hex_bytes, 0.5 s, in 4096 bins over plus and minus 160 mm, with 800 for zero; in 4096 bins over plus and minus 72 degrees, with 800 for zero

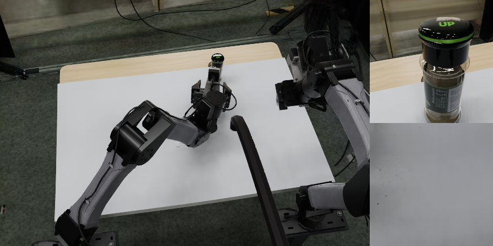R 292 838 649, -6 90 43, 99 0 14, 74. L 94 986 820, 11 18 98, 99 2 -12, 74. Camera 1043, 1 83 56, 100 -1 0

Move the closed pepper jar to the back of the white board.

80080080080080080031680B8027FE7FF8027FF306
